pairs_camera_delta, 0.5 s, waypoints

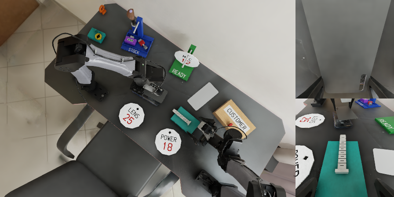R 232 133 900, -66 -51 55, 66 -74 11, 92. L -27 -66 944, 4 20 98, -49 86 -15, 69. Camera 952, 0 -19 -98

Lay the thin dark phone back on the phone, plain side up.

R: position x=-2 y=+5 z=+2 rotation rx=-0.8 ry=-0.6 rz=-0.9 grip=+1 | L: position x=-8 y=+0 z=+1 rotation rx=+0.6 ry=-1.7 rz=+1.2 grip=-16
